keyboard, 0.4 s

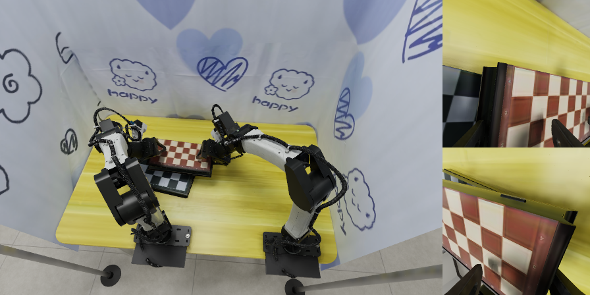R -43 768 454, -59 80 7, 81 59 0, 67. L -233 755 479, 50 74 45, 83 -56 2, 66. Camera 889, 2 83 55, 100 -2 0

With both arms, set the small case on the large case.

R> a56 f10 s18 k1 q1 x1 L> a50 f6 s12 i1 q1
